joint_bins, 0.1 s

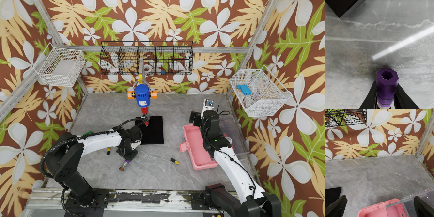R joints 13 60 44 -4 15 9, 367 -265 249, 94 -5 -34, -7 -100 -5, 94. L joints -40 97 57 -52 1 -10, 203 130 21, -5 2 -100, -51 -86 1, 25. Camera -127 -66 871, 64 1 -77, 2 -100 0

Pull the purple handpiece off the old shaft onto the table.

128 128 128 128 128 128 255 127 128 128 128 128 127 32
